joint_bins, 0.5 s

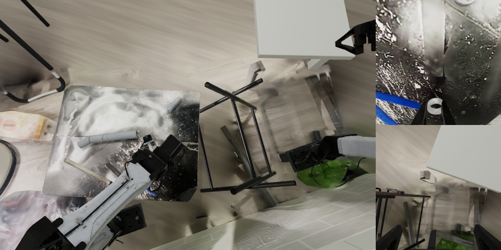R joints -12 77 98 -83 -6 -10, 280 -442 320, 48 1 -88, 0 -100 -1, 95. L joints -58 95 52 -48 0 -64, 138 178 32, -1 1 -100, 9 -100 -1, 19. Camera 101 90 749, 22 -7 -97, -32 -95 0

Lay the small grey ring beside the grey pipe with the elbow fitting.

128 128 128 128 128 128 255 128 129 128 128 128 128 33
